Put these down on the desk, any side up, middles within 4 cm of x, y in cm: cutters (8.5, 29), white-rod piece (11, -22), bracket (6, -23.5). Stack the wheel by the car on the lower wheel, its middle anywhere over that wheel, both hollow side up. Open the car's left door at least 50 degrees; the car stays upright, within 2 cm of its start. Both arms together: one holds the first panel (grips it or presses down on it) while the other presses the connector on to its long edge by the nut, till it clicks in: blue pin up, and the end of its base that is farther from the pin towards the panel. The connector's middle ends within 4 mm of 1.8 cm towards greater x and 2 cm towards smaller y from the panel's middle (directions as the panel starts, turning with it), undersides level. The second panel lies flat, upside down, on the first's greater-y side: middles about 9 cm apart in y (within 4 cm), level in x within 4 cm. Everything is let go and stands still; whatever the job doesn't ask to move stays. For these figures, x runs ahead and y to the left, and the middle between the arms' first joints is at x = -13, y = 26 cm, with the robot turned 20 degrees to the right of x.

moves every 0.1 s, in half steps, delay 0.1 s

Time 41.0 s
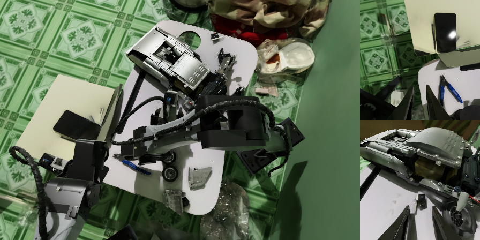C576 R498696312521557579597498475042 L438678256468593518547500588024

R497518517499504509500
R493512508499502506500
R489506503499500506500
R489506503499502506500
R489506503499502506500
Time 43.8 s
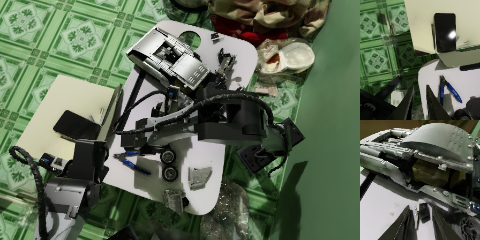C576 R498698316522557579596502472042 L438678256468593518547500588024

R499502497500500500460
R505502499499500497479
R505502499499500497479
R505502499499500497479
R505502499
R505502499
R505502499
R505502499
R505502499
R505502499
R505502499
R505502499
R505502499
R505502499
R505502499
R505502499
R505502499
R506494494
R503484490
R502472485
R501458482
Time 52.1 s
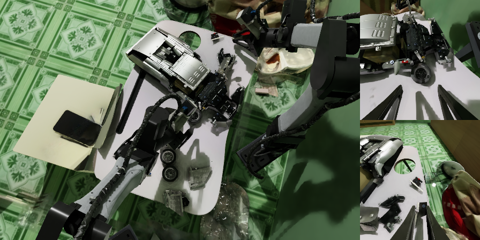C576 R548691371427557537547503588022 L505691301556565551567500426066

L497504498
L497504498
L497504498
L497504498
L497504498
L497504498
L497504498
R501516498 L497504498
R501530498 L497504498
R500540500
R501540503
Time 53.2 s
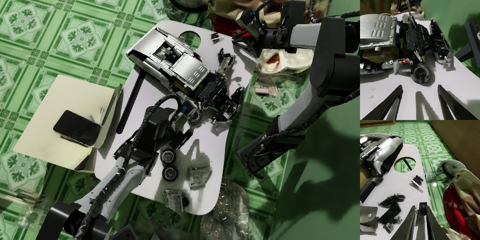C576 R548694370427558536547505588022 L505691301556565551567500426066

R502522508
R501506510506500497490
R503502506504500498514
R502502504502500497513
R502502504502500497511
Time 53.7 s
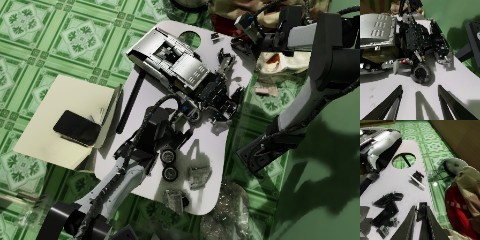C576 R548698370427557536547505588028 L505691301556565551567500426066

R502504504
R502502504
R502502504
R502502504 L508510507
R501502503 L515520514
R501492503 L525532524
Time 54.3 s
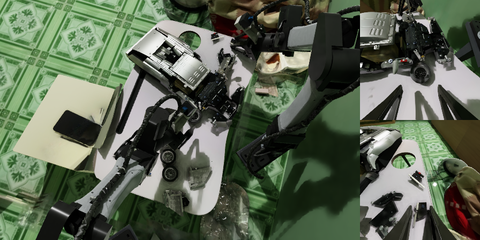C576 R548698370427558536547504588033 L505693300556566550567499426066

R501480503 L537528536
R502462501 L541508545510500494500
R501444503 L536502542510498494500
R499436502 L521502527505498496500
R497436505 L513500517
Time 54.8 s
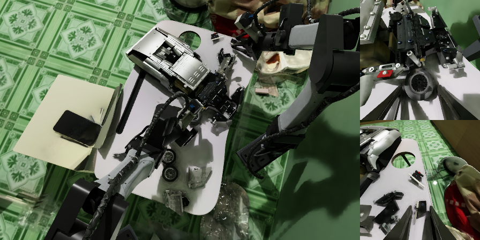C576 R549696370428560536548504588033 L510699304556566550566500425066

R496454502 L507502511
R496468500 L507502509
R496474500 L507500509
R495472501504500505500 L507502509
R495472504507500504500 L504502505
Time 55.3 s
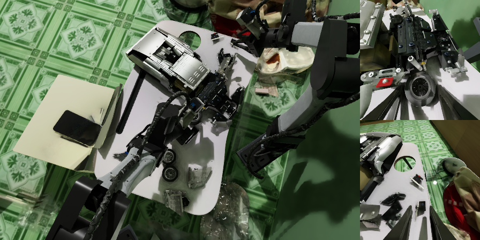C576 R549692370429560536548505588033 L511699305556566550567500426066

R495478504504500505500 L502502504
R496488502 L500502500
R497496501
hold
hold
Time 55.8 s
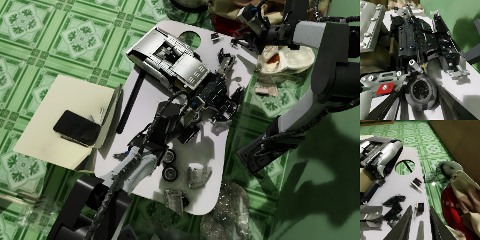C576 R548688371428559537548503588033 L511699306556565551567500426066

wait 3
R500504500
R500504500
R500504500
hold
L498502499500500500460
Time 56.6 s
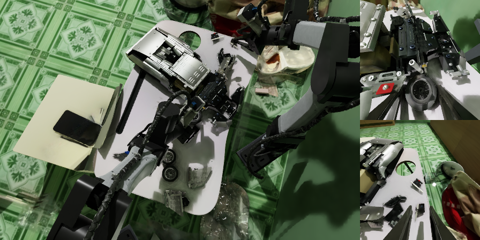C576 R548688371427558537548504588033 L511699306556565551567500426066

L498500499500500500460
L499502497500500500460
L501502498500500500460
L501502498500500500460
L499500497
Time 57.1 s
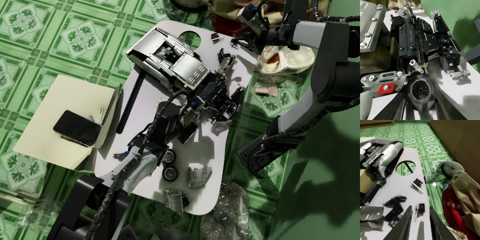C576 R548688371427558537548504588033 L511699306556565551567500426048

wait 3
L492490490
L484480484
L476468474
L467456469
L464438451499494502490
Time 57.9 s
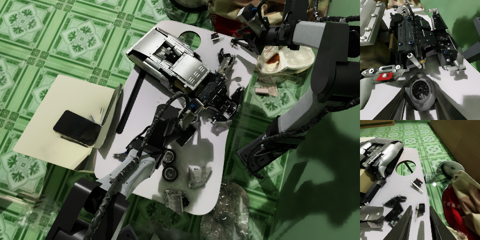C576 R548689371427558537548504588033 L510699303555567550567500426048

L462420438502486501490
L456412409504476500490
L452414388507466500490
L451440374508464498490
L446460380508460498490
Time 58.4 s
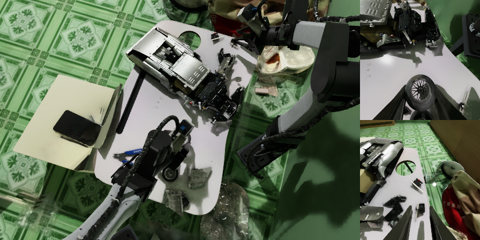C576 R548689371427558537548504588033 L502690282549570552574499433048

L448480407509460496490
L452488428512460495490
L463490460513464494490
L469488477513468494490
L480480502511476493490
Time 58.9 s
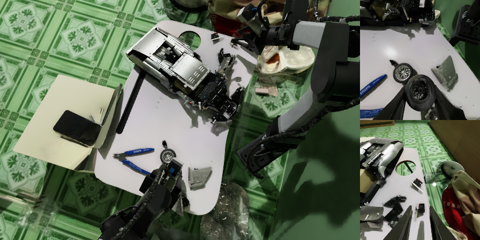C576 R548689371427558537548504588033 L495691260539570560584500445048

L487474513511482493490
L494472518511488493490
L497472517511492493490
L501474514511494493490
L501474514511496493490
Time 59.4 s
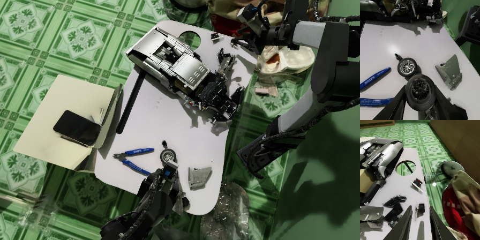C576 R548689371427558537548504588033 L492691259534569563588500452048

L502476513510498494490
L503480511508498495490
L505486508506500497490
L504492505
L502494504
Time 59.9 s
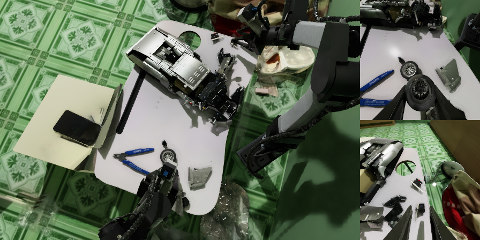C576 R548689371427558537548504588033 L492688260535566567588500453048

hold
hold
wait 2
L501514498
L501530498
L501540498
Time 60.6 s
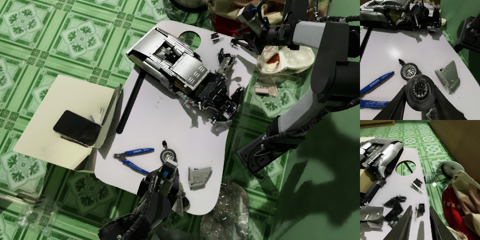C576 R548689371427558537548504588033 L493688261536564568588500453048

L500544500
L503524502
L504506505
L502502504501500498514
L500506500500500500513
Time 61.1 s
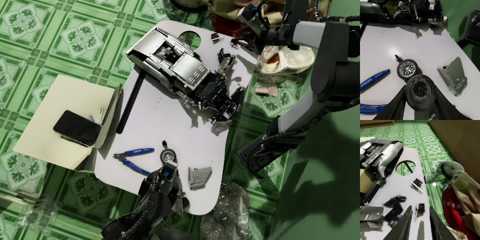C576 R548689371427558537548504588033 L493693261536565567588500453048

L499508497497500501512
L498510496
L495512497
L498510496
L499508495
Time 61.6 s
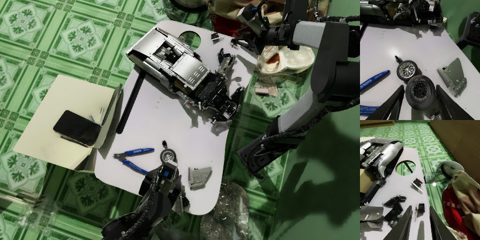C576 R548689371427558537548504588033 L493693261536564568588500453060

L499504497
L499488497
L501472498
L502446501494500503500
L502422508488498505500
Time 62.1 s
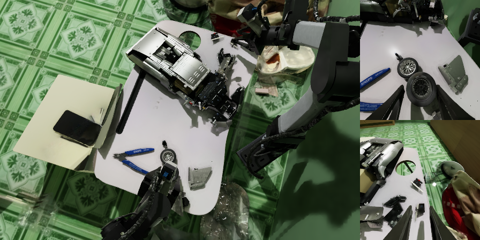C576 R548689371427558537548504588033 L492693260535566567588501453060

L498432520463490515486
L484464523437484528486
L470506524410478538479
L459532515395474540486
L452542502388468536482
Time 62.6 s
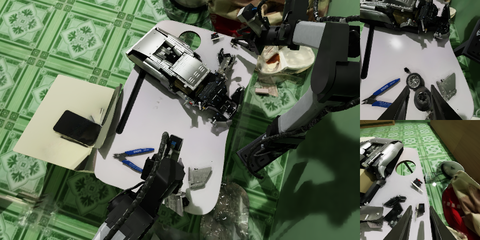C576 R548689371427558537548504588033 L494680272523582552592499462037

L454540491387466531489
L459534478397466525494
L462528466406468521500
L469516454425474516500
L475506452439478513500
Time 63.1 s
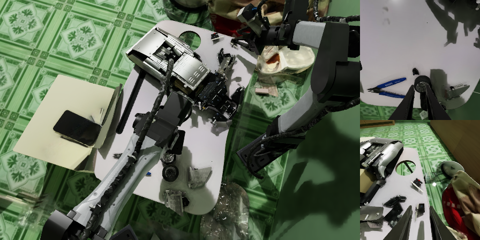C576 R548689371427558537548504588033 L490688281503600503598498482023

L479496453457484510500
L484490460471490506500
L486488464481492505500
L490488473485494505500
L490490478486494504500
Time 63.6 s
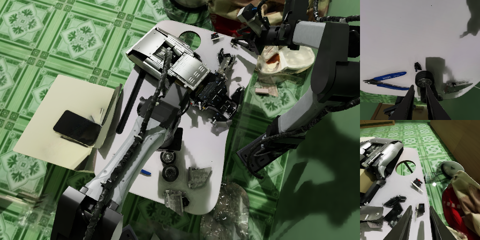C576 R548689371427558537548504588033 L488689277499599486599499489023

L491490481489496503500
L491492483489496503500
L494494487492498502500
L495496492
L498502496
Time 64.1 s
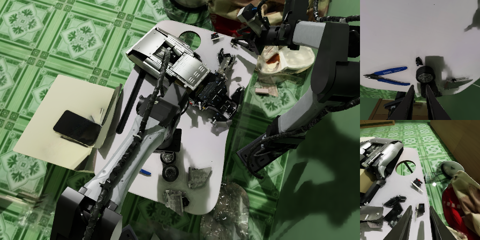C576 R548689371427558537548504588033 L487688275499598481600499490023

L499504497
hold
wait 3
L501504514
L501508526502504501500
L500514544502506501500
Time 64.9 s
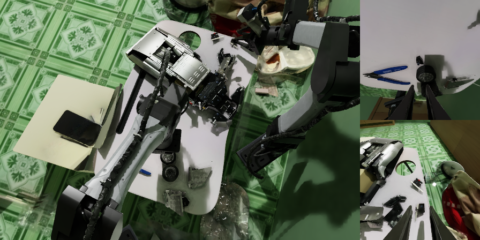C576 R548689371427558537548504588033 L487688275499598480600500491023

L496520554500508500500
L494530541500508500500
L492538521500508500500
L495538501500508500500
L498538499502508501500
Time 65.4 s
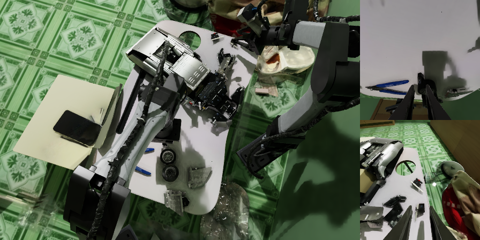C576 R548689371427558537548504588033 L487693282499598479599499490023

L498530499502506501500
L499520502
L499512502
L499510502
L498510499
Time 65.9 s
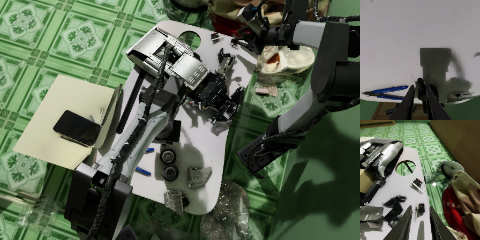C576 R548689371427558537548504588033 L487696282499598479599499489023

L498510499
L498508499
L500504500
hold
hold
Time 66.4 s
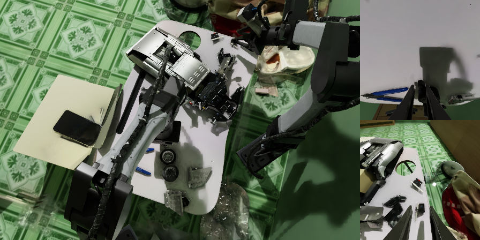C576 R548689371427558537548504588033 L487697283499598480599499488023

hold
hold
hold
L498500499500500500477
L498500499500500500477
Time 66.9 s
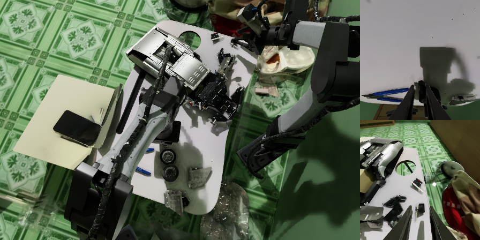C576 R548689371427558537548504588033 L487697283498598480599499487015

L500500500500500500492
hold
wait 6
R498486496499492497500
R496474491498486492500
R492444479493474484500
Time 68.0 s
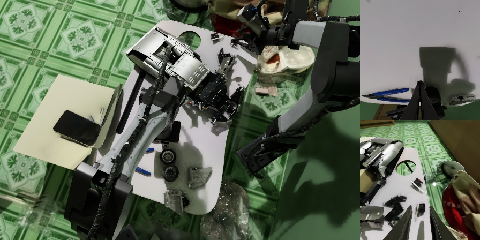C576 R548688371427559536547504588033 L486697283498598480599499487005

R489424463490464478500
R479406434487452471500
R471398404484442465500
R463404362481434458494
R459410334481430454494
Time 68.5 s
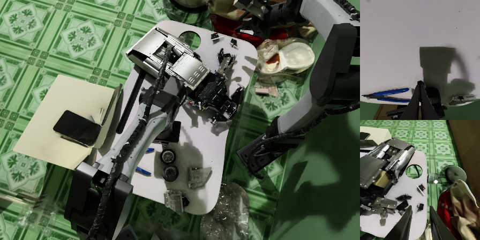C576 R545671369431569520526498597032 L486697283498598480599499487005

R458426308482428452494
R461436303486430450500
R466456301492434451500
R472468307498436452500
R479486311504440454500
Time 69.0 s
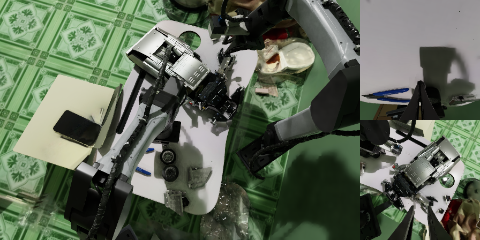C576 R531657339451586491480499598026 L486697283498598480599499487005

R487506313506444455500
R497526320508450456495
R504536333514456457495
R511548344521460461495
R515558353525462466500
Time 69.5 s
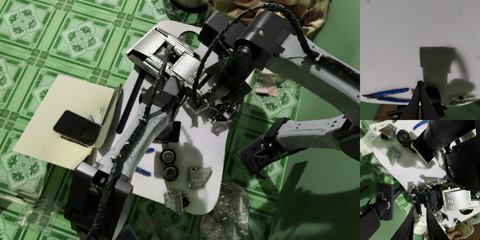C576 R522658301479596482437501578021 L486697283498598480599499487005

R517568366528464472500
R512574377531466479500
R496582389538462483500 L500482500
R479592395541456485500 L500464500
R454598413547442491500 L519430488500492500496
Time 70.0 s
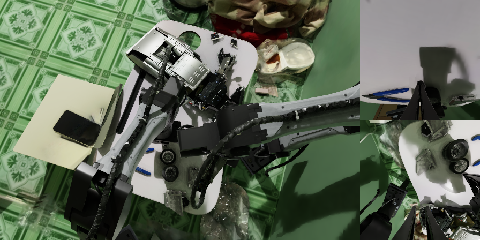C576 R524672269502600495412504547020 L486697282498598480599499487005

R439596427551430496500 L537398477503486499496
R440578453549426503500 L574416453503476499496
R441558465545422510500 L602442430502468497496
R459546487531444511500 L595486430501466498496
R473544503521464508500 L577522444499464497496
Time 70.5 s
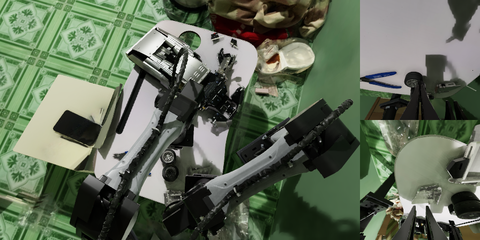C576 R516692253504597526400503505020 L497689276497598481600502493005

R484540511511482504500 L549532468500468496496
R498538515509488501500 L533530492504472493496
R509532517507492500500 L523514504505480491496
R513532517508494498500 L519504504504488493496
R513532517506494497500 L513496505501492494496
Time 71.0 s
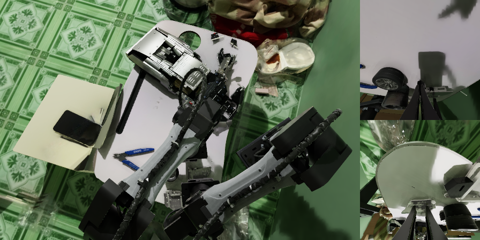C576 R513697253497595530400498495019 L505695270499598480600503506005

R514530515506496494500 L511494502501494494496
R514530515506496494500 L509492501500494496496
R515530518506496494500 L508494498500496496496
R516530516506496494500 L505492499
R515530518507498492500 L504494498
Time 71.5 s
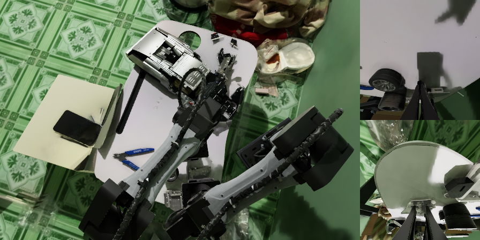C576 R513697253495595530400497494019 L506696270501598481600501509005

R516530516507498492500 L503494499
R516530516507498492500 L502494501
R514530515507498492500 L500494500
R516530516507498492500 L500494500
R514530515507498492500 L500494500
R514530515507498492500 L500494500
R514530515507498492500 L501494503
R514530515507498492500 L501494503
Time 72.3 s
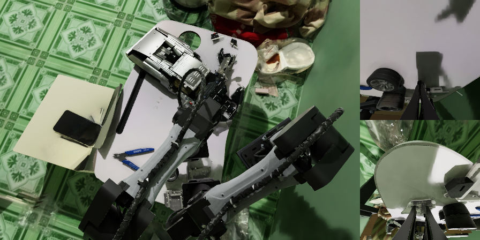C576 R513697253495595530400497494019 L506695270502598480600500510005

R514530515507498492500 L500496500
R514530515507498492500
R514530515507498492500
R514530515507498492500
R514530515507498492500
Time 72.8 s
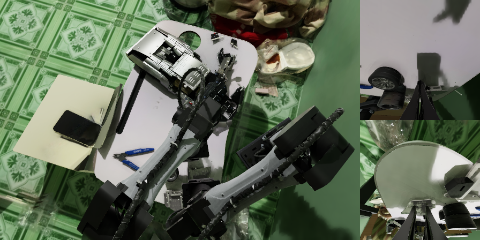C576 R513697253495595530400497494019 L506695270502598481600500510005

R514530515507498492500
R514530515507498492500 L509508496
R514530515507498492500 L520514493
R514530515507498492500 L529518490
R514530515507498492500 L534522490
R514530515507498492500 L524522495
R514530515507498492500 L513522501
R514530515507498492500 L507520492495496501496
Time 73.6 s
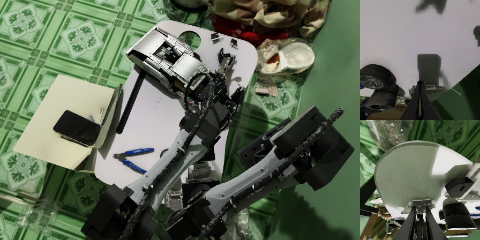C576 R513697253495595530400497494019 L510695268503598483600499508005

R514530515507498492500 L506520485495498501496
R514530515507498492500 L505518480
R514530515507498492500 L505518473494500503496
R513530517505498491500 L503514472495500501496
R515530518505498491500 L504508470
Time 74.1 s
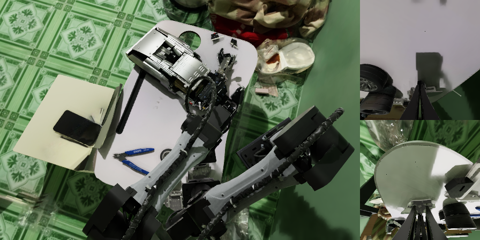C576 R513697253495595530400497494019 L511697267502598482600499509005

R514530520507498492500 L505504468
R513530522507498492500 L504504465
R513530522507498492500 L504504465493500500496
R513530522507498492500 L503504467490500501496
R514530520505498491500 L503504467490500501496
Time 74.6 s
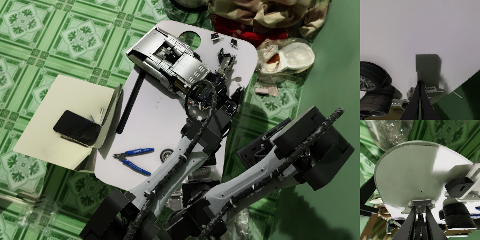C576 R513697253495595530400497494019 L511697266503599485599499510005

R516530521505498491500 L503504467490502501496
R515530523507498492500 L503504467490502501496
R515530523507498492500 L503504467488502500496
R515530523507498492500 L504504470488502500496
R515530523507498492500 L504504470488502500496
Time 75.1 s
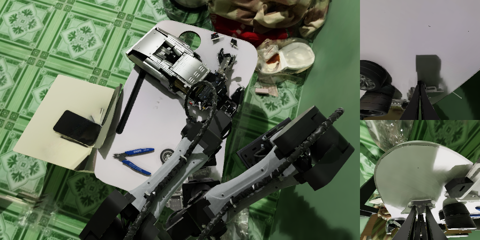C576 R513697253495595530400497494019 L511697265502599486599499511005

R515530523507498492500 L503504476490502501496
R516530521505498491500 L502504478490500501496
R516530521505498491500 L502504478490500501496
R515530523507498492500 L501504479490500501496
R515530523507498492500 L501504479491502499496
R516530524507498492500 L501504479491502499496
R516530524508498491500 L501504479491502499496
R516530524508498491500 L501504479491502499496
R516530521508498491500 L501504479490502501496
R516530521505498491500 L501504479490502501496
R516530521505498491500 L501504479490502501496
R515530518507498492500 L500504488490502501496
R514530515507498492500 L499504497491502499496
R514530515507498492500 L499504506491502499496
R514530515507498492500 L498504515490500501496
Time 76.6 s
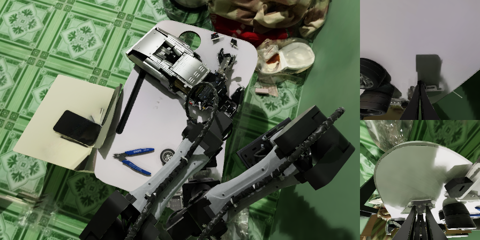C576 R513697253495595530400496494019 L511697265502599485599499510005

R514530515507498492500 L499504513491500499496
R514530515507498492500 L499504513494500499496
R514530515507498492500 L499504513
R514530515507498492500 L499504513
R514530515507498492500 L499504513
R514530515507498492500 L499504513
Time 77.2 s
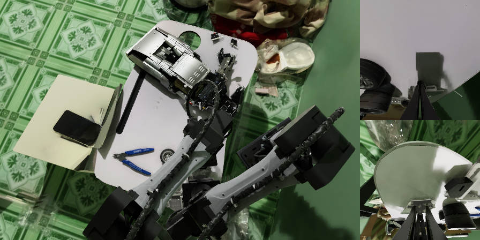C576 R513697253494595530400496494019 L511697265501598482600501510005

R514530515507498492500 L499504513
R514530515507498492500 L499504513
R516530516507498492500 L500504512
R514530515507498492500 L500504512
R516530516507498492500 L500504512
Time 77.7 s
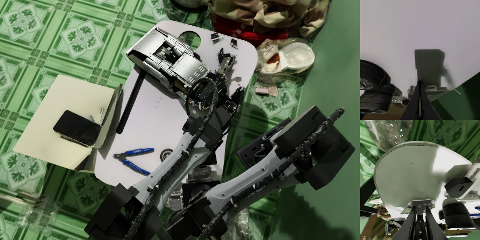C576 R513697253494595530400496494019 L511697265502598479600500510005

R514530515507498492500 L500504512
R514530515507498492500 L498504511
R516530516507498492500 L498504511
R514530515507498492500 L501504510
R516530516507498492500 L501504510
R516530516507498492500 L501504510
R514530515507498492500 L501504510
R514530515507498492500 L500504507
R516530516507498492500 L500504507
R516530516507498492500 L500502507
R514530515507498492500 L499502506
R514530515507498492500 L500502504
R516530516505498491500 L500502504
R514530515505498491500 L501502505
R516530516507498492500 L501502505
R514530515507498492500 L501502505
R516530516507498492500 L500502504
R516530516507498492500 L500502504
R514530515507498492500 L500502504
R516530516507498492500 L501502503
R514530515507498492500 L501502503
R516530516507498492500 L501502503502500501514
R516530516507498492500 L499504502502500501512
R516530516507498492500 L498498503500500500527
R514530515507498492500 L493484491496500500518
R512518512507498492500 L490466494495500501511
R508506507507498492500 L481452496492500505500
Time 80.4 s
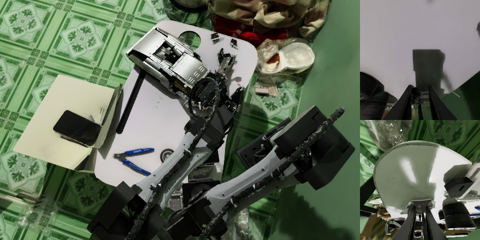C576 R513697253494595530400496494019 L514699267505598483600497509033

R504488498505498491500 L477424515496502502500
R502470489505498491500 L475398527499506502500
R504438477504498493512 L461390554512520495486
R515412471507498492512 L449394574525534494486
R525406473508498491528 L438408593534544494481
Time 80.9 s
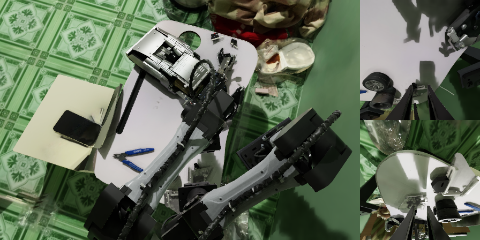C576 R510692249493595529400495493027 L514689279509599492600492505024

R533410483510500487521 L439408611544550493489
R536430498513502487520 L451412618548550493491
R535446507513502487510 L461420614551548496500
R534470513513502487506 L472434595547544500494
R529484517512502488500 L478446580545540503500
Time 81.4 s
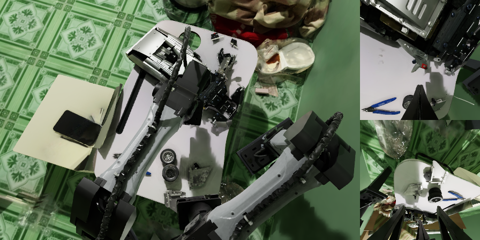C576 R510677242493596528400495493060 L504683302511598515597492479001

R525492517511500490500 L484454558536532502500
R521494512508500491500 L488460540530526501500
R517496510507498492500 L490462517518516501500
R517496510507498492500 L492456505512510500500
R514496508506498494500 L495450497508506498500
